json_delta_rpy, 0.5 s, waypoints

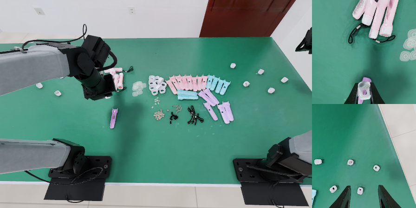R 393 -501 176, 46 -14 -88, -30 -95 -1, 43. L 251 250 79, 27 3 -96, 31 -95 6, 19. Camera -68 43 522, 53 3 -85, 2 -100 -2

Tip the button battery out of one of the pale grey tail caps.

{"right": {"position": {"x": -0.1, "y": 0.3, "z": -0.2}, "rotation": {"roll": -0.1, "pitch": 0.0, "yaw": 0.1}}, "left": {"position": {"x": 19.5, "y": 89.8, "z": 7.3}, "rotation": {"roll": 11.0, "pitch": -20.5, "yaw": -15.6}, "grip": 0.17}}
